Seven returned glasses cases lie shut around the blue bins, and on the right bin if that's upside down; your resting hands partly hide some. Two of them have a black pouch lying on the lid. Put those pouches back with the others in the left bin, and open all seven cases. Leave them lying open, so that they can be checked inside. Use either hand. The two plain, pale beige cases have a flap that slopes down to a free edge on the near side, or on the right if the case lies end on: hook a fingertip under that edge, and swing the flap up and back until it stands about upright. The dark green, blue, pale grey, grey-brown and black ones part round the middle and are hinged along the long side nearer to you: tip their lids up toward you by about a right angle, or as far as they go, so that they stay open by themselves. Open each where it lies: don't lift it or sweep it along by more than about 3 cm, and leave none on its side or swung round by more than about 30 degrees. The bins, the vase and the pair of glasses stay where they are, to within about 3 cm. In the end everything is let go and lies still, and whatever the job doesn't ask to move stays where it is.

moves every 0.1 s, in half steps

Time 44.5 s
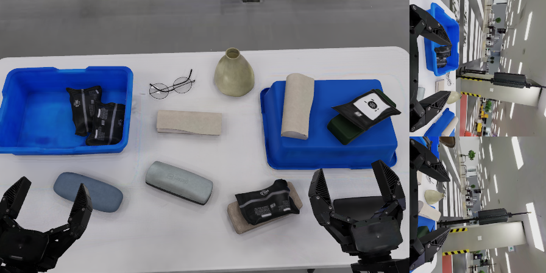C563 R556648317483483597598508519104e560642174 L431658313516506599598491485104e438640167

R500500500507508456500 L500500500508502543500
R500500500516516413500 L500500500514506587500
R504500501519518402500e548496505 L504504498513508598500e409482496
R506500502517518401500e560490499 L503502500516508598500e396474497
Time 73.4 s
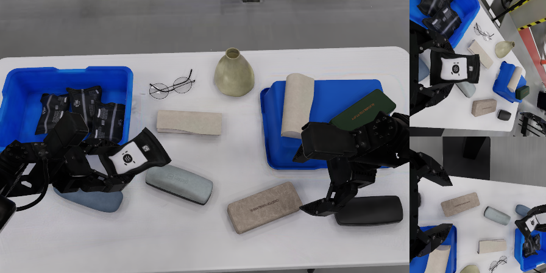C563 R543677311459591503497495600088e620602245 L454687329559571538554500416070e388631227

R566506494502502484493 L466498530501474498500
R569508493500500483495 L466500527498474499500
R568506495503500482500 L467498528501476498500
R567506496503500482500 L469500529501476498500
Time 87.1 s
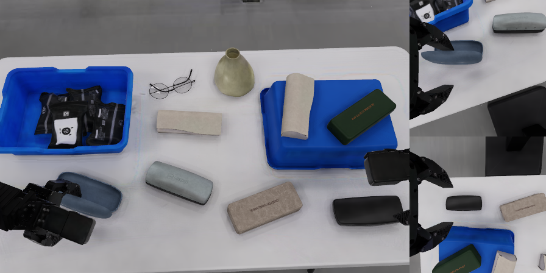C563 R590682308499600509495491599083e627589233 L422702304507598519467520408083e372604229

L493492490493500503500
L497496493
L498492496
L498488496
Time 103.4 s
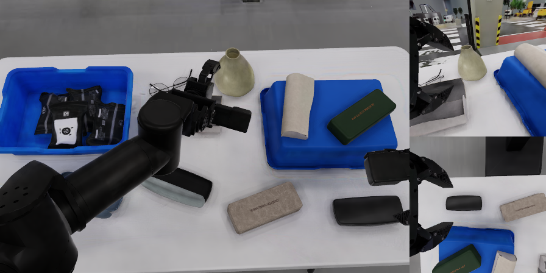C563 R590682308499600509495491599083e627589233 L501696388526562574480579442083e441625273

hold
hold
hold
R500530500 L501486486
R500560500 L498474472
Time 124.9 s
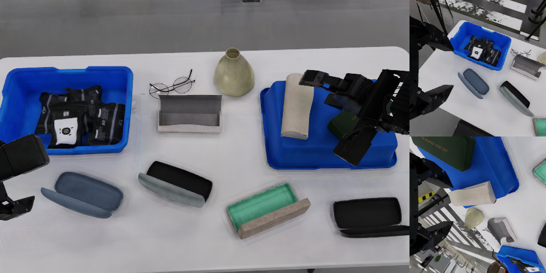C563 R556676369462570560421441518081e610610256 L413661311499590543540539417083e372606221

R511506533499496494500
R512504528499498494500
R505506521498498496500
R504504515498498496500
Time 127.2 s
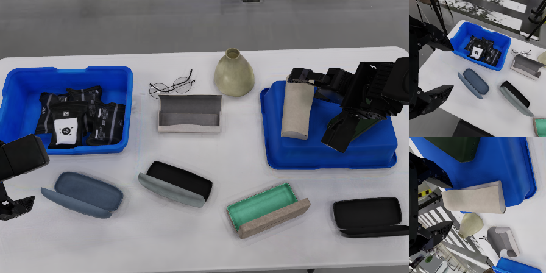C563 R554687379463573557417447515081e597612269 L413661311499590543540539417083e372606221

R486502502
R493498500
R497490500
R499484502
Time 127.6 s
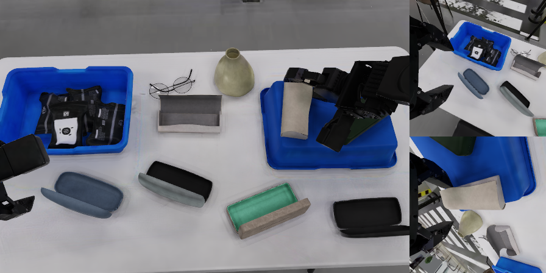C563 R552687379464573557417447515081e597612269 L413661311499590543540539417083e372606221

R485468504
R467452508
R461454509
R464466509
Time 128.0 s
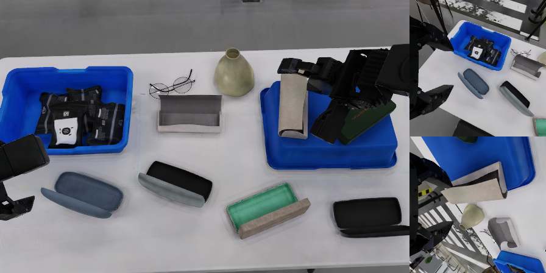C563 R547680380464574557416447515081e596611270 L413661311499590543540539417083e372606221

R468478507
R464480509
R464484509
R464488509
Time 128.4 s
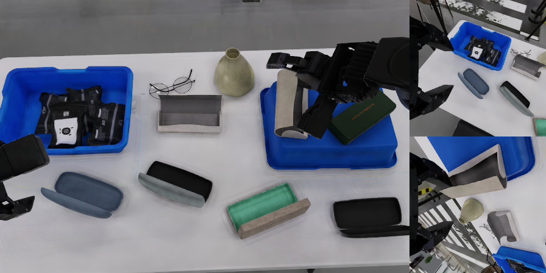C563 R540677381464574557416447515081e594611272 L413661311499590543540539417083e372606221

R478492506
R479496505
R481500506
R478502504
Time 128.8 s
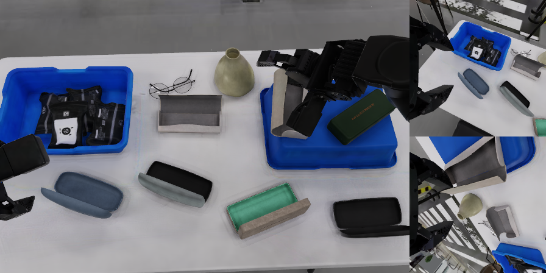C563 R535676382463573557417447515081e592612273 L413661311499590543540539417083e372606221

R492502504
R495502504
R492504504
R488504503
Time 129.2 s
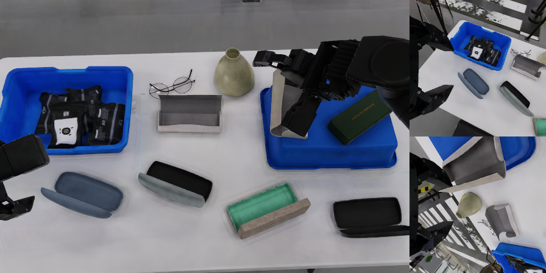C563 R533677383463573557417447515081e590612274 L413661311499590543540539417083e372606221

R488504503
R489504505
R493504503
hold
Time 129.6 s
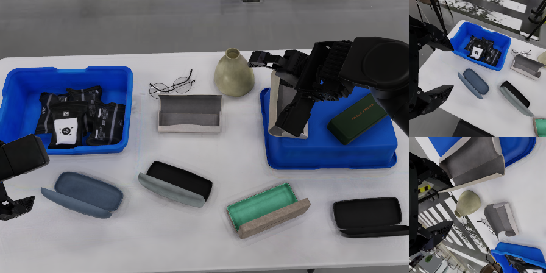C563 R531678383463573557417447515081e589613274 L413661311499590543540539417083e372606221

hold
hold
R520484497
R536470494
R554446494
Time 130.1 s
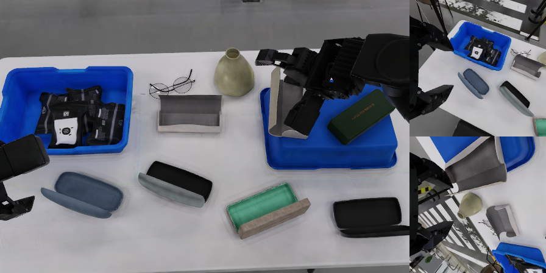C563 R534676382464574557417447515081e591611273 L413661311499590543540539417083e372606221

R556428494
R557456482488510496500
R554496470476520492500
R547514462473520493500
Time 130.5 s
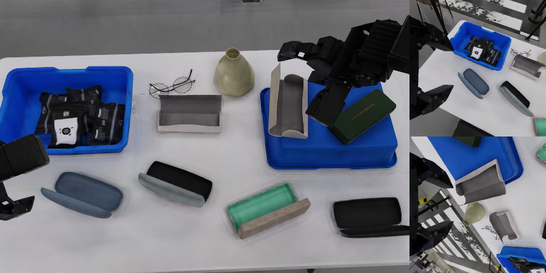C563 R547669377471581551417453529081e597607271 L413661311499590543540539417083e372606221

R553514464471522492500
R556516464471524492500
R552512466473524493500
R553512464471524492500
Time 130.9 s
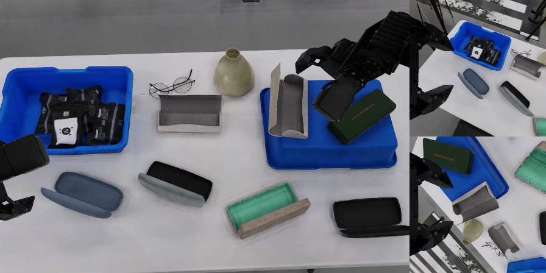C563 R558672368485592535421467552081e598607271 L413661311499590543540539417083e372606221

R555514465471524492500
R551512468473524493500
R552514466471524492500
R528508481485512494500
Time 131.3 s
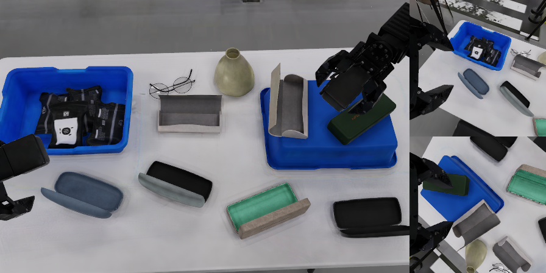C563 R569675361495598518430484569081e596606272 L413661311499590543540539417083e372606221

R523506485488510496500
R531508478482514494500
R532508479482516494500
R517504490491508499500
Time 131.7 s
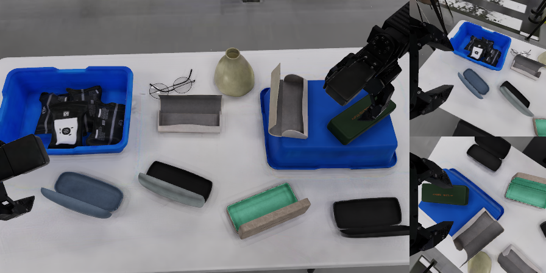C563 R574677357499600507436494576081e595606274 L413661311499590543540539417083e372606221

R513502492494506498500
R515502489492508497500
R514504491491508499500
R514504491491506499500
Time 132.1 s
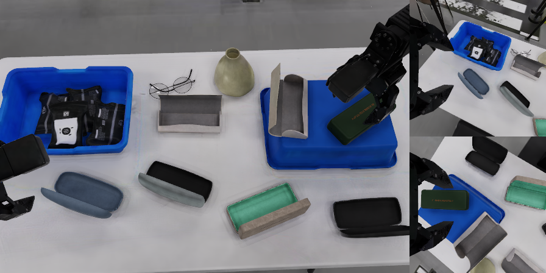C563 R577678355501600502439499579081e594606274 L413661311499590543540539417083e372606221

R511502491494506498500
R510502493494506498500
R511502491494504498500
R509502494494504498500
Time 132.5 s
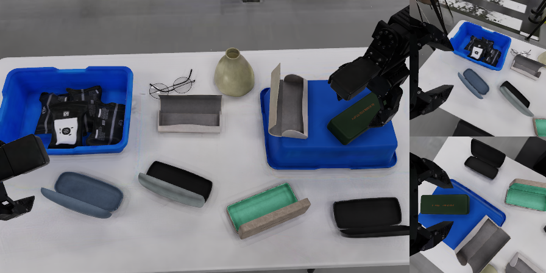C563 R580679353503600496443505582081e593605275 L413661311499590543540539417083e372606221

R504500498
hold
hold
hold
R502528501
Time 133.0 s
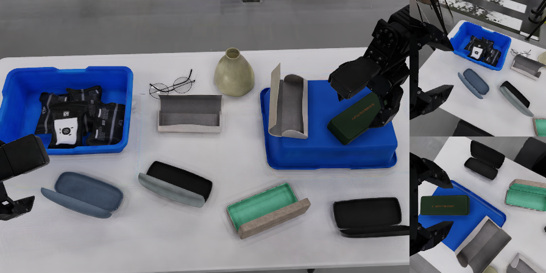C563 R580679353503600495443506582081e592605276 L413661311499590543540539417083e372606221

R503560500
R504552495
R505538494
R500530500
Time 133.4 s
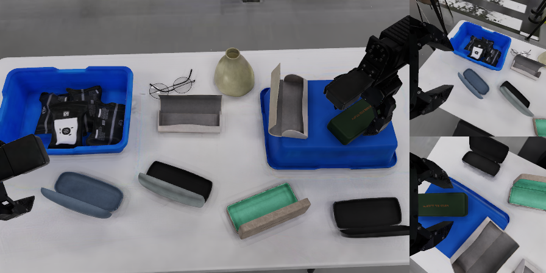C563 R580689353503600495443505582081e589607277 L413661311499590543540539417083e372606221

R498520499500500500494
R501508498500500500494
R501504498500500500488
R501502498500500500488
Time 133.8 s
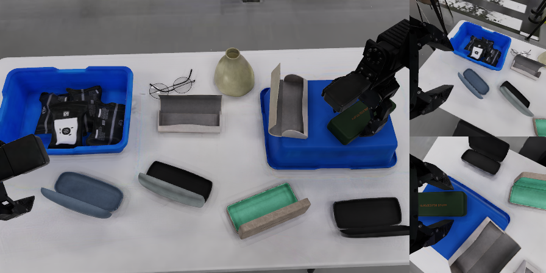C563 R580690353503600496443505582072e588607277 L413661311499590543540539417083e372606221

R501502498500500500488
R501502498500500500488
R501502498500500500488
R500502500500500500488
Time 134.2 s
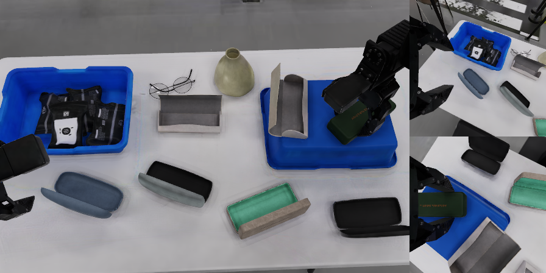C563 R580690353503600496443505582064e588608277 L413661311499590543540539417083e372606221

R500502500500500500494
R500502500500500500494
R500496500513500509494
R500490500526500519504
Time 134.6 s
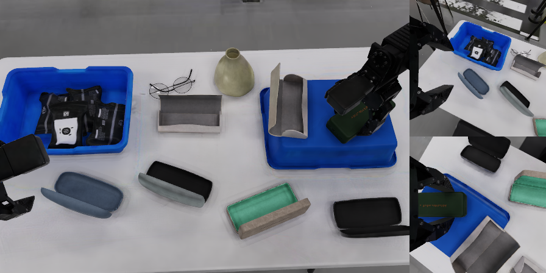C563 R580689354498600503443497582064e593609273 L413661311499590543540539417083e372606221

R503488492529498521500
R497488493529498518500
R497488493529500518500
R497488493529498521500
